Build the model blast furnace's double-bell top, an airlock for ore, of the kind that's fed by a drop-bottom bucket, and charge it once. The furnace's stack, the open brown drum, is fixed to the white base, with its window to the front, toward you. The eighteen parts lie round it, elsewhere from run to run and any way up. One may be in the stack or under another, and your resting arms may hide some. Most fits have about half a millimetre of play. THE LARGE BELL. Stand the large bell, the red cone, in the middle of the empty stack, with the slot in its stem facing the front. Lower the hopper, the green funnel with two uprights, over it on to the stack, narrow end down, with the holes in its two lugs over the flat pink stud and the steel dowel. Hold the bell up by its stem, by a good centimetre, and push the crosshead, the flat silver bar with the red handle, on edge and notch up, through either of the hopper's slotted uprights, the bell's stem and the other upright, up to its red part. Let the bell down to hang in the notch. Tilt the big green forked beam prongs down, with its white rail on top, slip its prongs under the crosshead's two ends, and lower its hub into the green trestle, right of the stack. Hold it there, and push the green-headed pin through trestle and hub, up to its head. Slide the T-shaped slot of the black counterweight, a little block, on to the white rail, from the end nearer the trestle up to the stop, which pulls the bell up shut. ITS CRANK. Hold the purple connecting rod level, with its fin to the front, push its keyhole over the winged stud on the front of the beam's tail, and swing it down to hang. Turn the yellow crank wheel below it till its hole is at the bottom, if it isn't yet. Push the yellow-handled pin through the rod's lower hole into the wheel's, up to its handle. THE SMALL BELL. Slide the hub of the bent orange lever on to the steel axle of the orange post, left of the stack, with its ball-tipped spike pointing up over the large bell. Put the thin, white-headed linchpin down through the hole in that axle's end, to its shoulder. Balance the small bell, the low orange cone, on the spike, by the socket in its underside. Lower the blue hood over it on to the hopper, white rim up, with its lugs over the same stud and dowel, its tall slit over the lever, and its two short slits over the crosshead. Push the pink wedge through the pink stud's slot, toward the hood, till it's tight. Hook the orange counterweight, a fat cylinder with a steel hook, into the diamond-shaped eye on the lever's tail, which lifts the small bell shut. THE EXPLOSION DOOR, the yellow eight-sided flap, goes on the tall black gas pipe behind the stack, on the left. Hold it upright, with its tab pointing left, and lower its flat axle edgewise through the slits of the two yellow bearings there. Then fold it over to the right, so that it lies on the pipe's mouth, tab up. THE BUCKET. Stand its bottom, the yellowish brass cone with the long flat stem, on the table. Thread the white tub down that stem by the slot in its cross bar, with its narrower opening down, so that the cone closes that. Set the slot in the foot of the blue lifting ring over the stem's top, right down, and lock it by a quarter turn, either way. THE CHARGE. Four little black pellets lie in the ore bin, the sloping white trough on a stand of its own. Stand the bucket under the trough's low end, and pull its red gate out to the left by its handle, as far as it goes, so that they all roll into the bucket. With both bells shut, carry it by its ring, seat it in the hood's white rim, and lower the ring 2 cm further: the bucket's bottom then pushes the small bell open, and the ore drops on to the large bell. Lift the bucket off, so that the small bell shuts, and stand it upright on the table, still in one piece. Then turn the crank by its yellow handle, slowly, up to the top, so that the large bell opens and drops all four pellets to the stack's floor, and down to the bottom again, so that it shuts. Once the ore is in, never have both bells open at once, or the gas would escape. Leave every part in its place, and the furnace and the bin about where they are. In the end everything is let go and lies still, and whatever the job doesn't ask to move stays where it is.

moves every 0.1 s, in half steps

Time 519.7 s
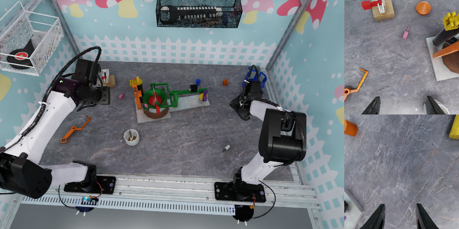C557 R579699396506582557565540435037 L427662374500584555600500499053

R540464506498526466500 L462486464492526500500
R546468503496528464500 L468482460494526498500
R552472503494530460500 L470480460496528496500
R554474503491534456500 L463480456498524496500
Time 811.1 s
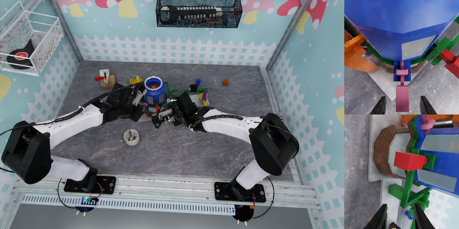C557 R501687376462563567479423560032 L465685378538575555582500443040

R564462506487526523500 L476446469
R568462500483528525500 L468452464496498502500
R556474497485524521500 L468466466494498502500
R558476499485524519507 L450470467492492504500
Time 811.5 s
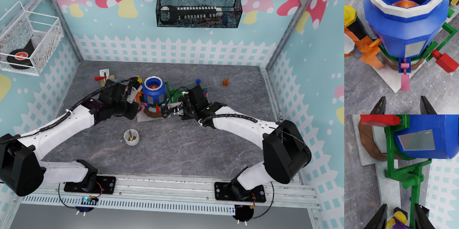C557 R510681378465563569495425566033 L461676375538573557583500444040

R554478497483524519507 L432478468486488505500
R556474497483524521500 L422480468484484507500
R562464502485526523500 L418476467484484505500
R558456503485526525500 L418478463484486505500
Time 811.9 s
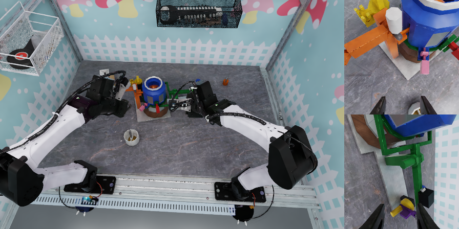C557 R519679379468566568510431571038 L449671373531576557588499453040

R554456501487524525500 L420482461482486505500
R556458501485526525500 L420482459482486505500
R560460499484528527500 L421480458482486505500
R554462499485524525500 L432484460482488505500
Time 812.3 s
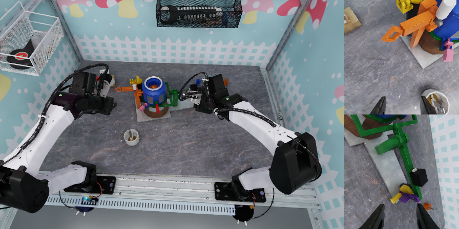C557 R528673381471567568527437573038 L435667371523580556593499464040

R560464505486528527500 L433484458482490505500
R565470508484530529500 L431484458482490503500
R548476507487522525500 L450490461484494503500
R547492517489522525506 L460492464486496501500
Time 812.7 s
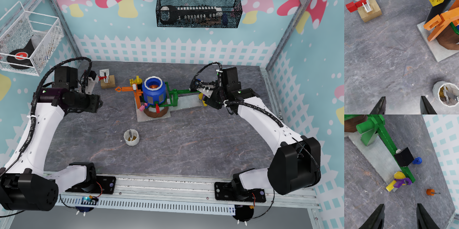C557 R537670384474568568545446571040 L424663368516583554596500473040

R544508530489522525506 L468494464486498501500
R544516536489522525500 L466494468486496501500
R547522549491522525500 L468494472488496501500
R541520556495522526500 L474498473488498499500
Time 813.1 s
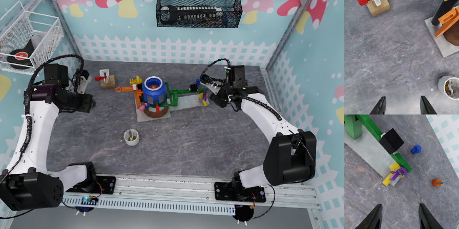C557 R545675389476571566558456568044 L417661366512584552597500477040

R542516562498522528500 L476498473488496499500
R544516568500524528500 L483498477488498499500
R544516570500524528500 L487498479490500499500
R544516570500524528500 L489500479490500497500
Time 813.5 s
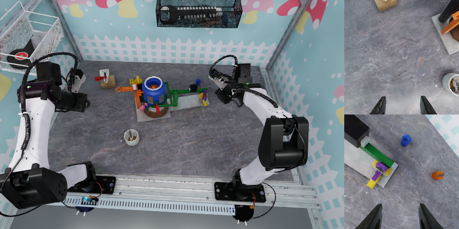C557 R553680399478572566571466561044 L412660365510586550598501480040

R546518569500524528500 L493500478492500496500
R548518569499524526500 L499500480494500496500
R548520569499524526500 L503502482494502496500
R548522569499526526500 L505502484494502496500
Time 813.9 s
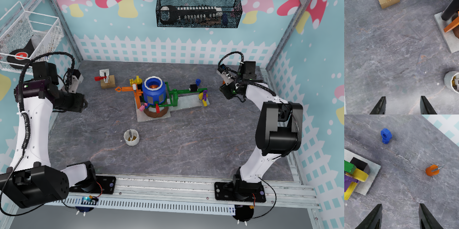C557 R561686409479572566582476552044 L411659364509587549598500481040

R548522567499526526500 L505502486494502496500
R550524567497526526500 L507502488496502496500
R548524567497526526500 L507502488496500496500
R548526567497524526500 L507502486
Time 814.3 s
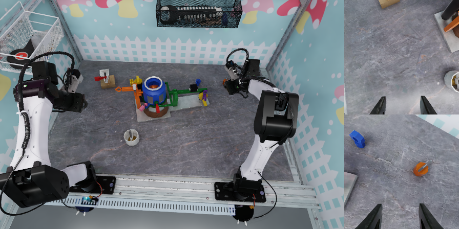C557 R569691420480572567591487540044 L411659364509587549598500481040

R542528562497522524500 L507502486
R528518542499516518500 L507504486
R518516535501512514500 L507504486496500496500
R510514533501510512500 L507502486
